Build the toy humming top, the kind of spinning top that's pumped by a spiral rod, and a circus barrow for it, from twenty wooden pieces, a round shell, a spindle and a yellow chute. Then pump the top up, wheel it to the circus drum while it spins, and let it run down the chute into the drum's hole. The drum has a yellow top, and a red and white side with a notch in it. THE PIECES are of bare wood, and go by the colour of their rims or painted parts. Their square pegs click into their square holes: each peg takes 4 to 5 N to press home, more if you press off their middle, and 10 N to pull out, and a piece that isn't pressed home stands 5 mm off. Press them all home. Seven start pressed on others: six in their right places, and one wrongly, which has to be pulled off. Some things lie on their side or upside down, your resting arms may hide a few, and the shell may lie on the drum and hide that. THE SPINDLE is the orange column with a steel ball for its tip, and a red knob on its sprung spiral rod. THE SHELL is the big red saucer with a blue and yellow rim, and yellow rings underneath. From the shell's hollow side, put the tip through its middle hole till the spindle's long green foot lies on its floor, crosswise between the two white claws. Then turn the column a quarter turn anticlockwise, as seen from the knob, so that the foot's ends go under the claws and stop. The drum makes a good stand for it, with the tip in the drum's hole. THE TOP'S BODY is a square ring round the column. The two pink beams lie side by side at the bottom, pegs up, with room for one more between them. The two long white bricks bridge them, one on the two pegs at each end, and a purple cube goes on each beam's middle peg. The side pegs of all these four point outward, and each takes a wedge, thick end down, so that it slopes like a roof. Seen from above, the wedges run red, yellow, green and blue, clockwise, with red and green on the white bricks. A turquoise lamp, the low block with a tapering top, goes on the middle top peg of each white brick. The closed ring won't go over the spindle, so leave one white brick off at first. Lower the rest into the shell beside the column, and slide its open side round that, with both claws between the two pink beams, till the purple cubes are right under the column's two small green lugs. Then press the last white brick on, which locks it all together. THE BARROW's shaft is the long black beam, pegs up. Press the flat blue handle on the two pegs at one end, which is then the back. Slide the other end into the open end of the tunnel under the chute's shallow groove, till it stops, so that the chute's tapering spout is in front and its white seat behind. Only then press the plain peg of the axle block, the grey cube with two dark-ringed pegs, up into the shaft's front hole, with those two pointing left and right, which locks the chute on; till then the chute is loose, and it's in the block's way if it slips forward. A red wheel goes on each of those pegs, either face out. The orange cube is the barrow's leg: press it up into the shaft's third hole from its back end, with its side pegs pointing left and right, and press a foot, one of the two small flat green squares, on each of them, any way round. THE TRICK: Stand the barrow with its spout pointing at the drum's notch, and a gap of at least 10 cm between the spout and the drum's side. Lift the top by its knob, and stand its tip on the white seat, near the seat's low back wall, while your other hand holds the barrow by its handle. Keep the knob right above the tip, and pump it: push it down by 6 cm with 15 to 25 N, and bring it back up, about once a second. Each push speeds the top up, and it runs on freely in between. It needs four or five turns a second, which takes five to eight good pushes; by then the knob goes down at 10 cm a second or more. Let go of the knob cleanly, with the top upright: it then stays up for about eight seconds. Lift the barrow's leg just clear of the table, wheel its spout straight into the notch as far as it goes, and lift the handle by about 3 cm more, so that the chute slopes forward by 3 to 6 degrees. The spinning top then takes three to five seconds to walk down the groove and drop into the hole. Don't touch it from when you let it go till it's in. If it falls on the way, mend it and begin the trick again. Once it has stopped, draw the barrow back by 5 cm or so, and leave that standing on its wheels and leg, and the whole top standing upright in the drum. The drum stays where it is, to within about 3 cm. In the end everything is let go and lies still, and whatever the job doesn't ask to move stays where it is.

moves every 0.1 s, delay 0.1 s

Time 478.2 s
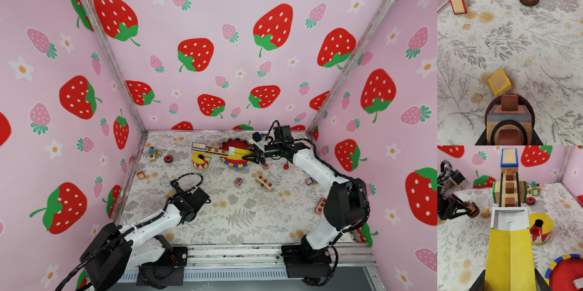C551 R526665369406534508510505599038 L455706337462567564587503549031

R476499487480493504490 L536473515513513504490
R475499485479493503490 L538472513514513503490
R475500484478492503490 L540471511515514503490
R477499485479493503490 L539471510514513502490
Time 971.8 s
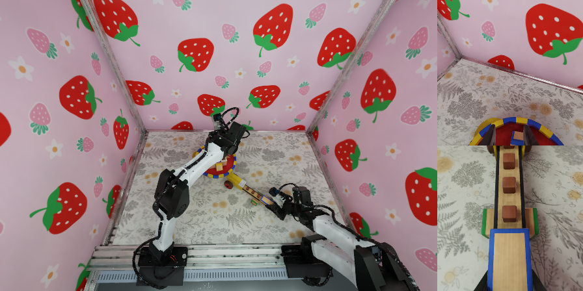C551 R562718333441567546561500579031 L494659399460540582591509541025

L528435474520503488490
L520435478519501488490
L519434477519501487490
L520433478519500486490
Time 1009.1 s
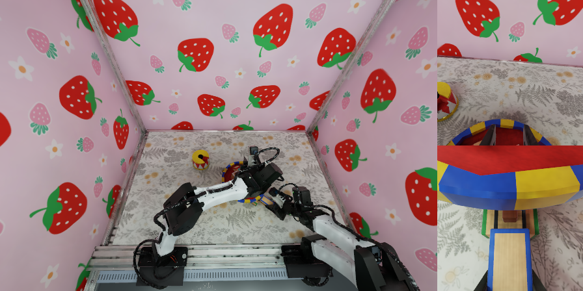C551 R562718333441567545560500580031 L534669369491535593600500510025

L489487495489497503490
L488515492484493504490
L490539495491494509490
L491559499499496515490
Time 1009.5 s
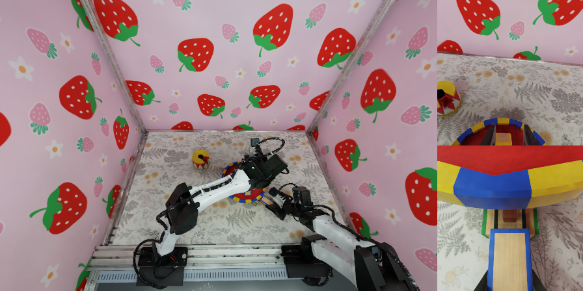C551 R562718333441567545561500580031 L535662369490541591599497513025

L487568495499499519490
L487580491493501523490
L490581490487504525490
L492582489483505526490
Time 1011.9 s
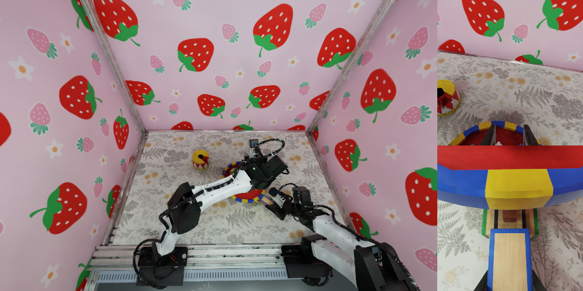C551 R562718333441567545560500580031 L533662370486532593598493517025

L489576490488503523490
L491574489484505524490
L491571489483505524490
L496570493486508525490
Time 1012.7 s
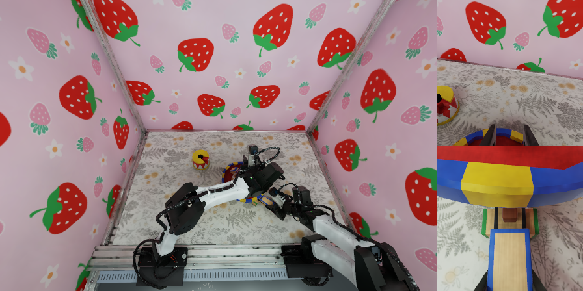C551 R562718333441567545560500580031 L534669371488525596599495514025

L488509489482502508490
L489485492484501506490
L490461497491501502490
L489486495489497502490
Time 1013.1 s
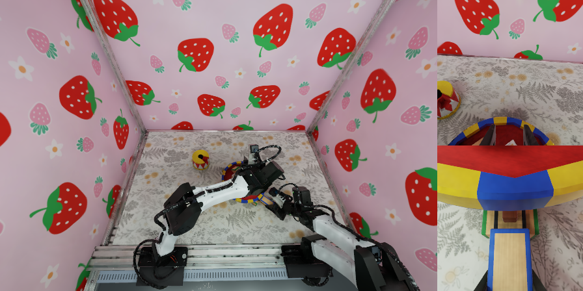C551 R561718333441567545561500580031 L535667369491536593600500509025

L487516492484493504490
L489540495491494509490
L492558499499496515490
L488564496500499518490
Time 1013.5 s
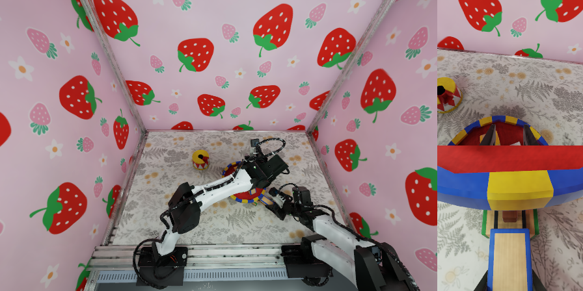C551 R561718333441567545561500580031 L534663369488538592599496515025

L487573491495501521490
L489571490489503522490
L496570493489508523490
L501568497490511524490
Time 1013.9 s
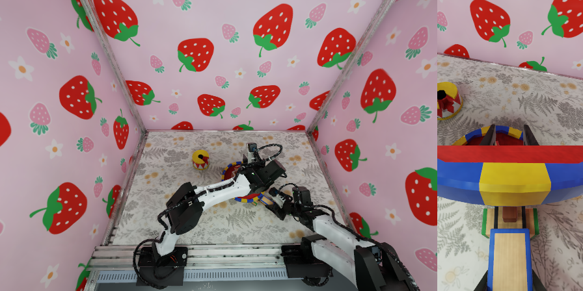C551 R561718333441567545561500580031 L533667370484529594598495518025

L500564496491512520490
L497559493490512517490
L491532490486507511490
L487505489483502507490
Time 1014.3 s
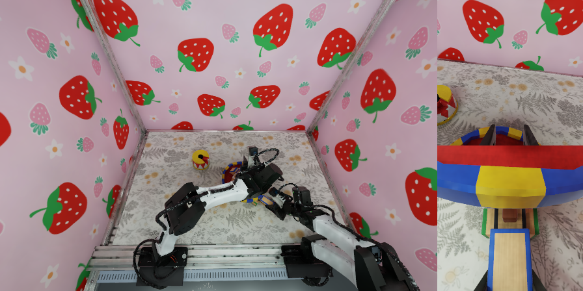C551 R561718333441567545561500580031 L534671370490528596599498511025

L491482493485501505490
L496459499492501500490
L495472500496501501490
L493491500497500503490
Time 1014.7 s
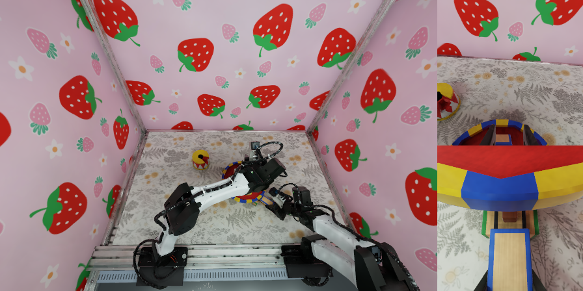C551 R561718333441567545561500580031 L535661369493536593600498509025

L491504499496500504490
L492503499497499503490
L493501500
L493499501
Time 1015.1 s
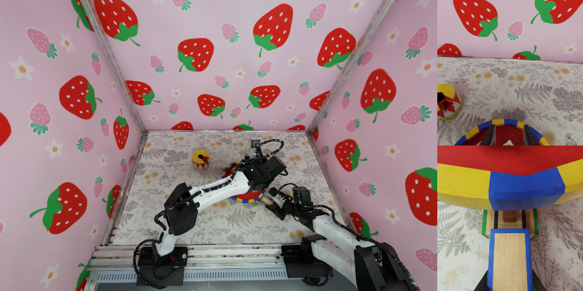C551 R561718333441567545561500580031 L535663369492539592600502508025

L495499502
L496499501
L498498500
L500498500
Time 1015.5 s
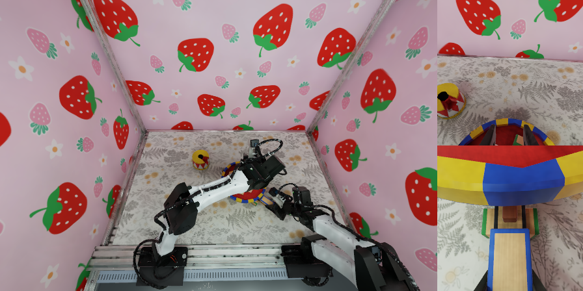C551 R561718333441567545561500580031 L533663369490539591600503509025

L500497500
L500497500
L500498500
L500498500
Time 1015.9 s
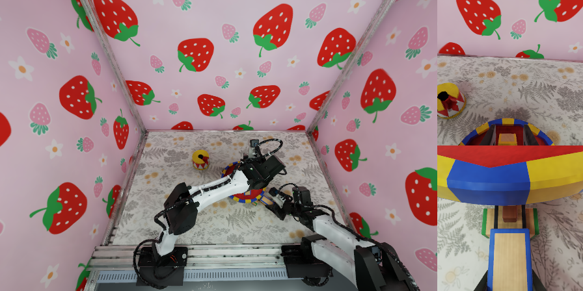C551 R561718333441567545561500580031 L533663369490539591600503509025

L500498500
L500498500
L500498500
L500498500
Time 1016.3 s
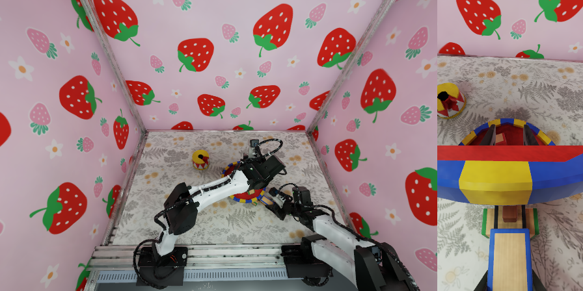C551 R561718333441567545561500580031 L533663369490539591600503509025

hold
hold
hold
hold
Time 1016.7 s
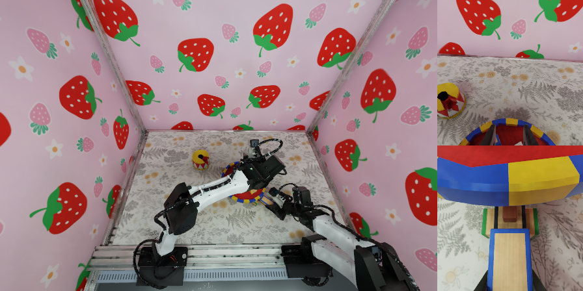C551 R561718333441567545561500580031 L533663369490539591600503509025

hold
hold
hold
hold
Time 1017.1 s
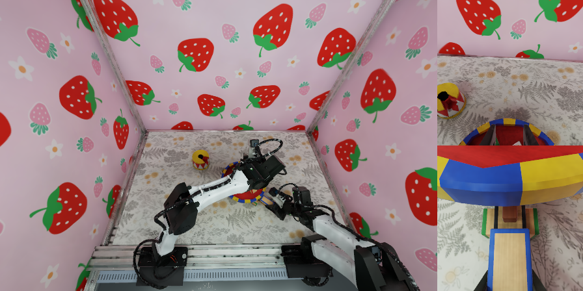C551 R561718333441567545561500580031 L533663369490539591600503509025

hold
hold
hold
hold
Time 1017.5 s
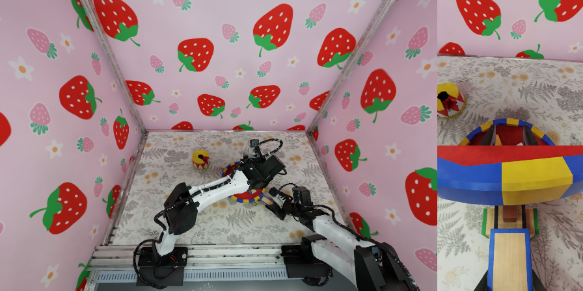C551 R561718333441567545561500580031 L533663369490539591600502509025

hold
hold
hold
hold
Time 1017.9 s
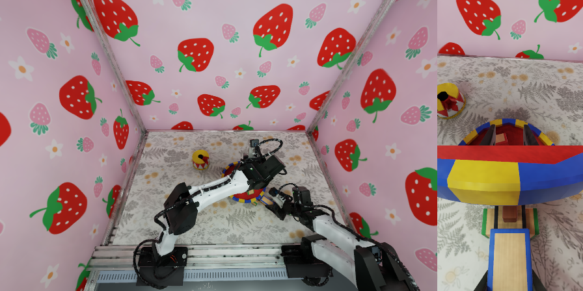C551 R561718333441567545561500580031 L533663369490539591600502509025

hold
hold
hold
hold
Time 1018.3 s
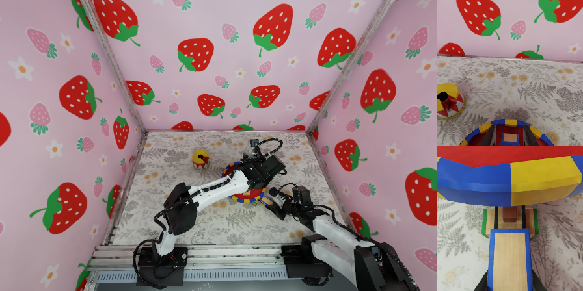C551 R561718333441567545561500580031 L533663369491539592600502509025

hold
hold
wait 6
L497516498493499503490
L495531497486498506490
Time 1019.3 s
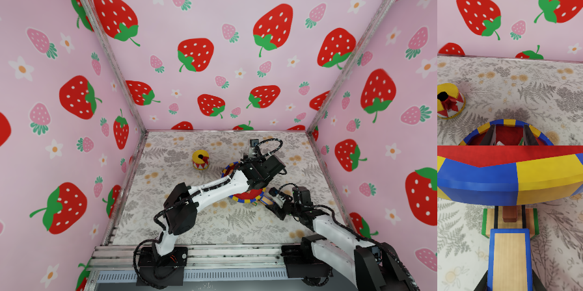C551 R561718333441567545561500580031 L533663369491539591600502510025

L494544498494497507490
L494560500504496510490
L496572498509499517490
L501581495508503525490
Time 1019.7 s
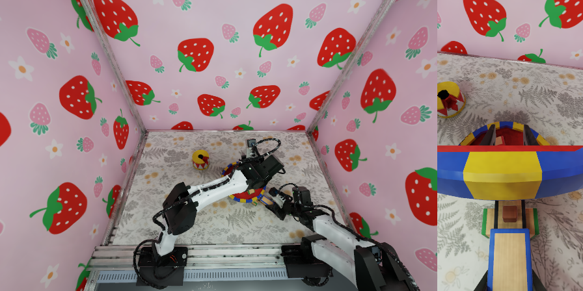C551 R561718333441567545561500580031 L529662370485531594598495517025

L506579495500505527490
L509578493492507527490
L509577492486508526490
L507575492485507525490
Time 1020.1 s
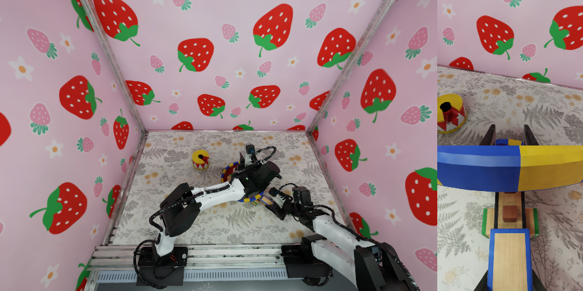C551 R561718333441567545560500580031 L529665371482519596598497519025

L506571491485507523490
L507565494485512520490
L508559496484516517490
L505533495482512510490
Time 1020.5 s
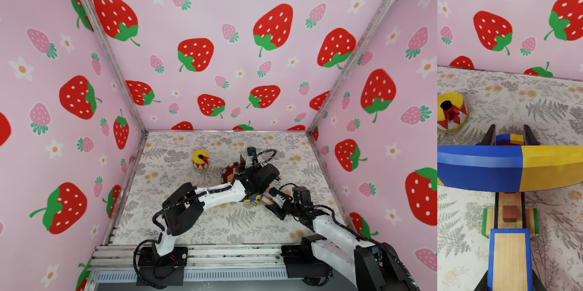C551 R561718333441567545560500580031 L530670371485521597599503515025

L503507494480506504490
L500483494482504499490
L497459496489503494490
L495487496487498497490
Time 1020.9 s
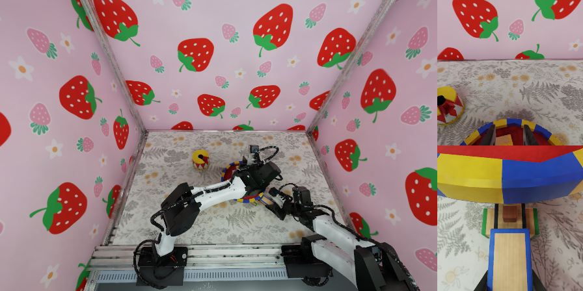C551 R561718333441567545560500580031 L534667369493536593600505505025

L493514495483493502490
L493534498494491504490
L492554500505491507490
L490562498511495514490
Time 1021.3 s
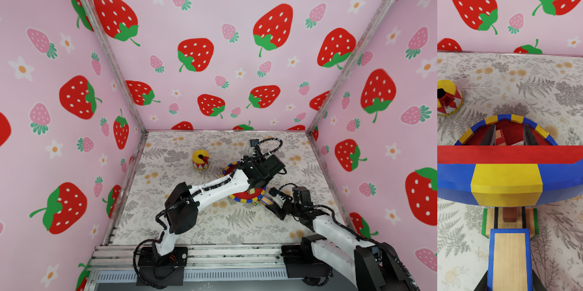C551 R561718333441567545560500580031 L533665369491541591600501509025

L495571496509500522490
L503567498500508522490
L507564501492515520490
L505542499483511514490
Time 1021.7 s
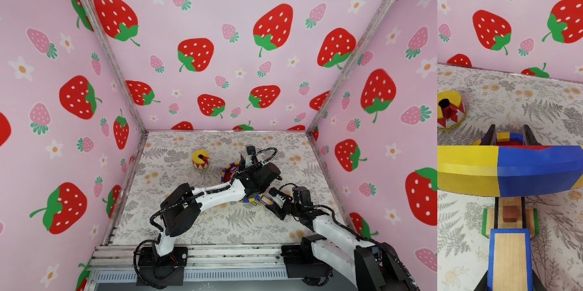C551 R561718333441567545560500580031 L530667370486521597599498515025

L503516496479506508490
L500492496481505503490
L497467496488504497490
L494488496487499499490
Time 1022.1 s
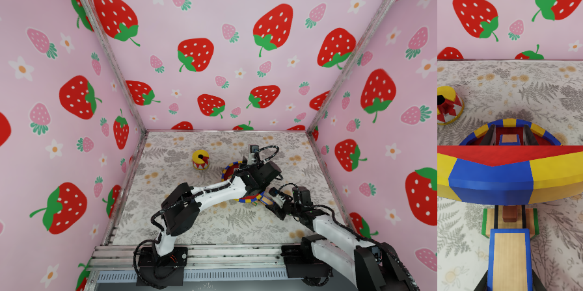C551 R561718333441567545560500580031 L533668369493537593600505505025

L494511496484493502490
L493531498495491503490
L492553500505490506490
L490561498511495514490
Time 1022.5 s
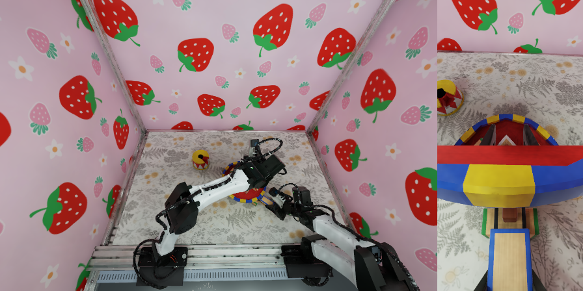C551 R561718333441567545560500580031 L533665370490539592599500511025

L495570496510500522490
L502566499501508521490
L507562501492514519490
L505538500484511513490
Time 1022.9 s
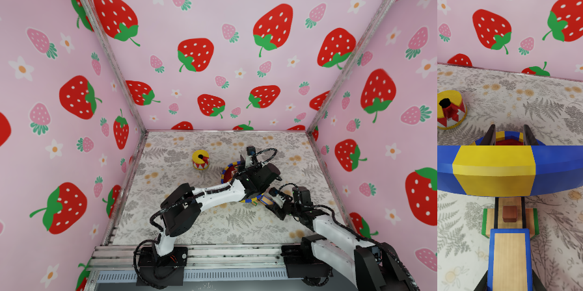C551 R561718333441567545560500580031 L530668370486522597599500515025

L503513497480506507490
L500488496482505502490
L498463497489504495490
L495487496487498498490
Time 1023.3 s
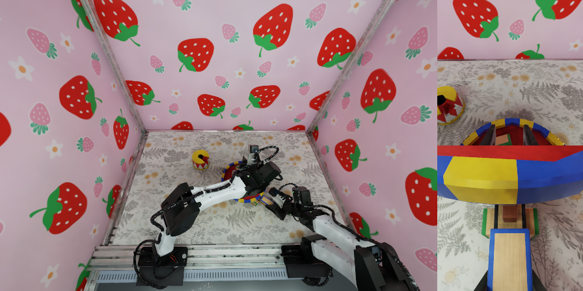C551 R561718333441567545560500580031 L533667369493536593600505505025

L494513496483493502490
L494533498494491504490
L491555500505491507490
L489562498511495514490
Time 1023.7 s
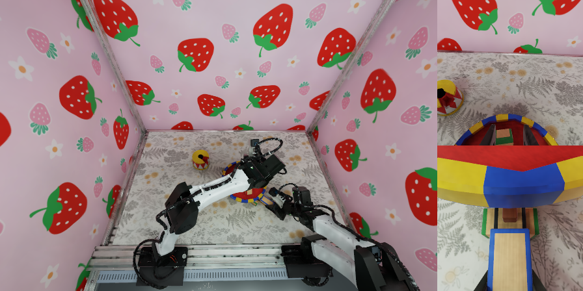C551 R561718333441567545560500580031 L533665370490539592599500511025

L494570496510500522490
L503565499501508521490
L508560501493514519490
L506536500484511512490
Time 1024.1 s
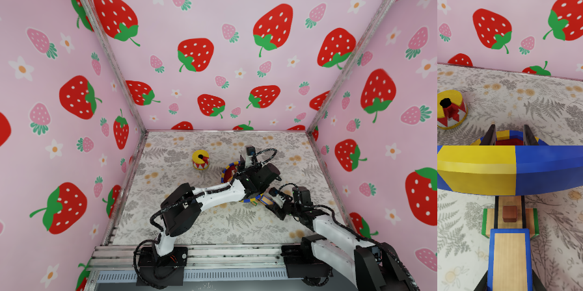C551 R561718333441567545560500580031 L530668370484522596599500516025

L504510497480506505490
L500485496483505501490
L497460497489504494490
L495486496487498498490
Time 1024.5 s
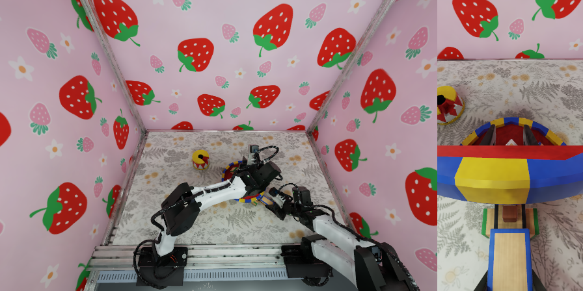C551 R561718333441567545560500580031 L533669369493536593600506506025

L494509496484493501490
L494530498495490503490
L492554499506491507490
L490561498512495514490
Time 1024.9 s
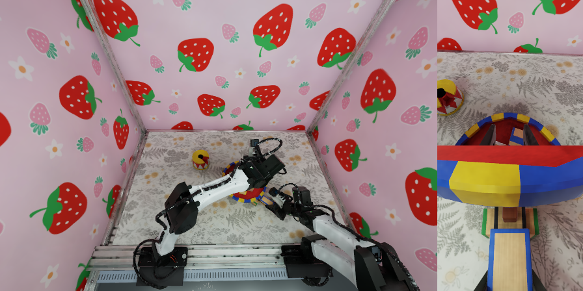C551 R561718333441567545560500580031 L532665370489539591599501511025

L494569497510500521490
L504563499501508520490
L508558502493514518490
L505533501485511511490
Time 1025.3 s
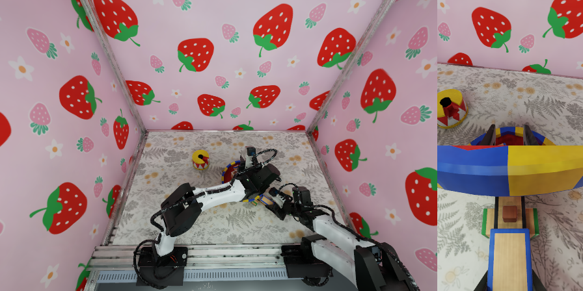C551 R561718333441567545560500580031 L530670370486523596599502514025

L503507497481505504490
L502480498486500497490
L501456501495495490490
L498470500498495492490
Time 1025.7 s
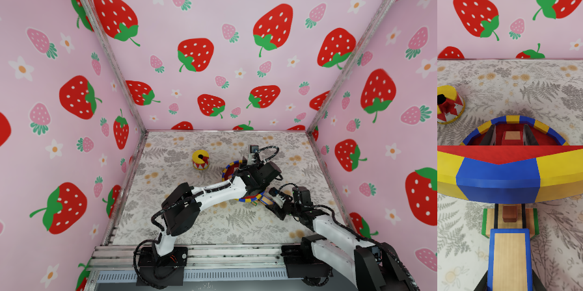C551 R561718333441567545561500580031 L533665370492535593600503508025

L496488500499496496490
L496501500499497500490
L497503501
L498501502
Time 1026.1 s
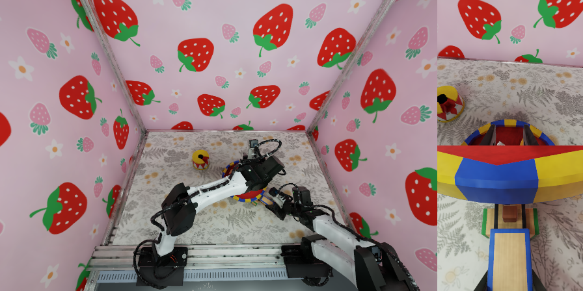C551 R561718333441567545561500580031 L533662369491536593600501510025

L499501502
L500500502
L500499503
L500499502
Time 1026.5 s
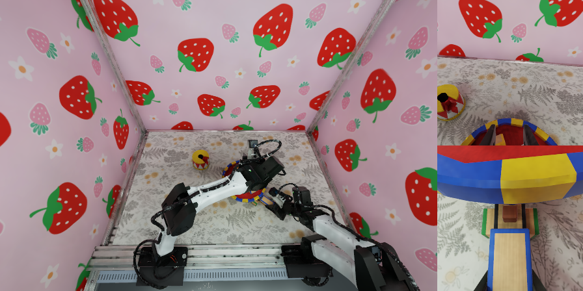C551 R561718333441567545561500580031 L533662369490537592599500510025

L499498502
L498498501
L498498501
L498498501
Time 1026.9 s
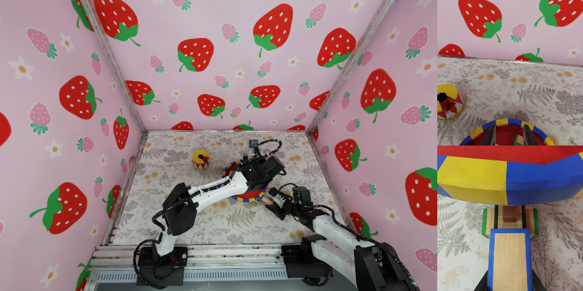C551 R561718333441567545561500580031 L533663369490537592599500510025

L498499501
hold
hold
hold
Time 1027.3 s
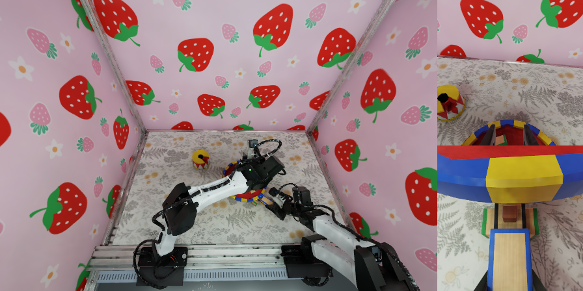C551 R561718333441567545561500580031 L532662370489536593599500511025

hold
hold
hold
hold
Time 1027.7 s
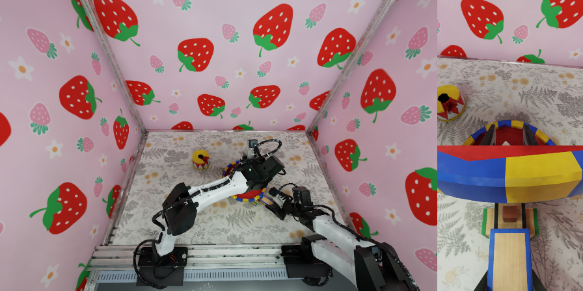C551 R561718333441567545561500580031 L532662370489536593599500511025

hold
hold
hold
hold
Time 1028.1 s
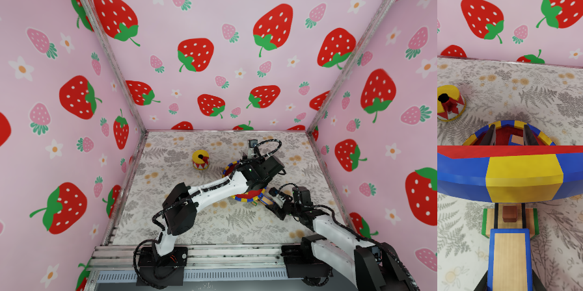C551 R561718333441567545561500580031 L532662370489536593599500511025

hold
hold
hold
hold
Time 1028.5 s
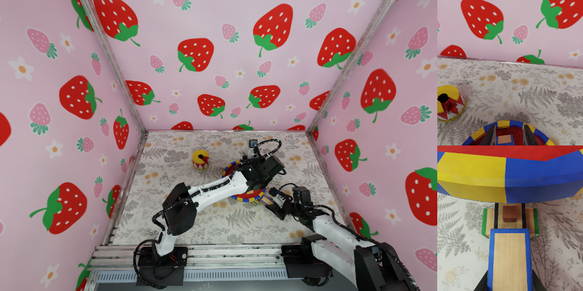C551 R561718333441567545561500580031 L532662370489536593599500511025

hold
hold
hold
hold
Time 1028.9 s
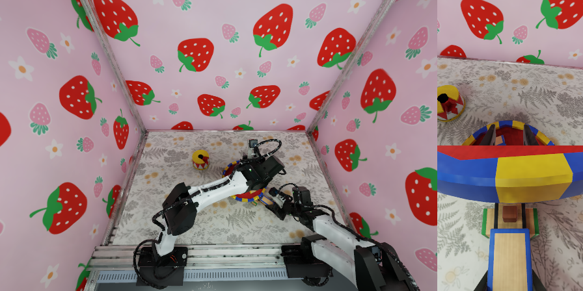C551 R561718333441567545561500580031 L532662370489536593599500511025

hold
hold
hold
hold
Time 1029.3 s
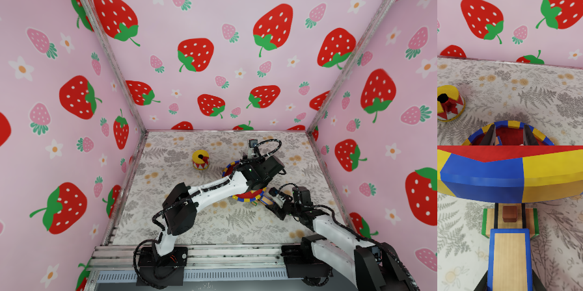C551 R561718333441567545561500580031 L532662370489536593599500511025

hold
hold
hold
hold
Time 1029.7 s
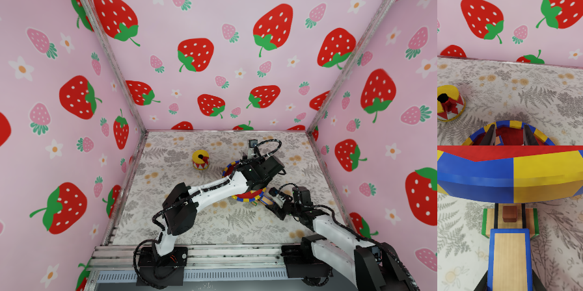C551 R561718333441567545561500580031 L532662370489536593599500511025

hold
hold
hold
hold
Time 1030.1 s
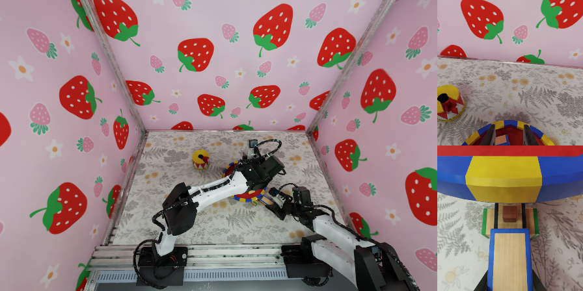C551 R561718333441567545561500580031 L532662370489536593599500511025

hold
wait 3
L496514498493495501490
L492529495487490503490
L494541497496490505490
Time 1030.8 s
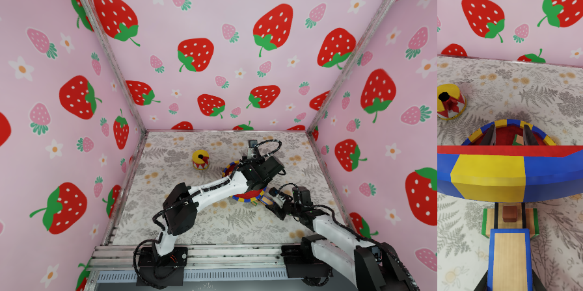C551 R561718333441567545561500580031 L532663370487538592599500513025

L494550498506493507490
L494556499512498508490
L500567500510502509490
L508542499496509507490
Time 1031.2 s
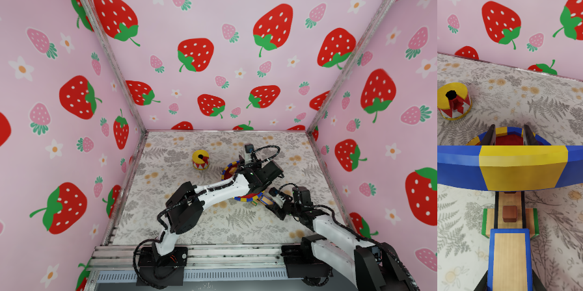C551 R561718333441567545561500580031 L527667371476522595596493527025

L512516496483514504490
L511493493479516506490
L506466491484513504490
L502479493485503502490
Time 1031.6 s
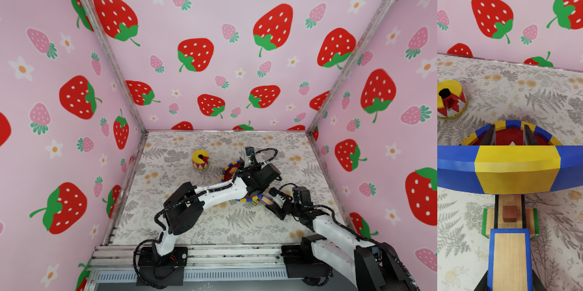C551 R561718333441567545561500580031 L531670370485533593599500516025

L499502494483495502490
L498528497494493504490
L497555498503494509490
L494565498509498511490
